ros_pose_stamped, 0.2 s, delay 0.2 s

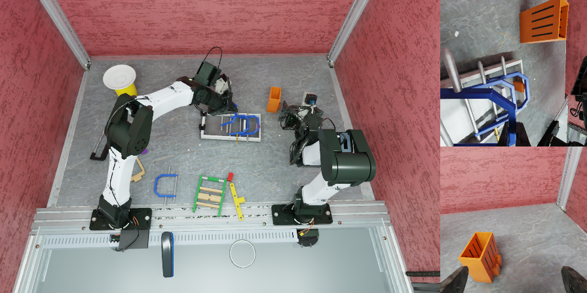R 377 -326 125, 98 -8 -17, -9 -99 -7, 99. L 372 -91 104, 6 -71 -70, -18 -70 70, 6. Camera -195 -17 917, 46 -2 -89, -3 -100 0
right_pose: {position: {x: 0.3770, y: -0.3261, z: 0.1254}, orientation: {x: 0.764, y: -0.058, z: 0.643, w: 0.002}}
right_gripper: {position: 0.0988}
left_pose: {position: {x: 0.3724, y: -0.0906, z: 0.1043}, orientation: {x: 0.919, y: -0.072, z: 0.062, w: 0.384}}
left_gripper: {position: 0.0063}

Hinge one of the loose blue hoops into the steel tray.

left_pose: {position: {x: 0.3639, y: -0.0887, z: 0.0844}, orientation: {x: 0.922, y: -0.073, z: 0.050, w: 0.376}}
left_gripper: {position: 0.0000}
